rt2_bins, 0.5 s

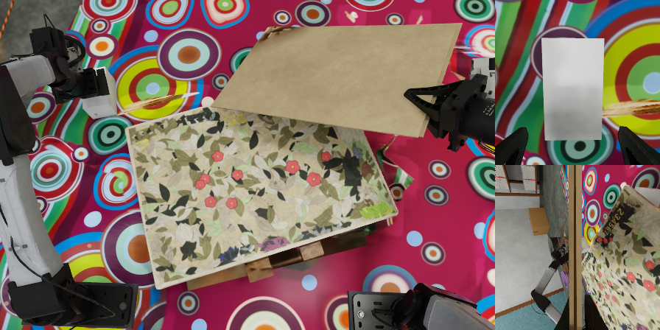R 333 -265 448, 59 66 -47, -30 -36 -88, 11. L 532 440 106, 34 8 -94, 24 -97 1, 91. Camera 50 -21 938, 32 2 -95, 3 -100 -2

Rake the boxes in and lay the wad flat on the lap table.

0 106 158 112 131 129 211 255 128 128 128 128 128 128 1
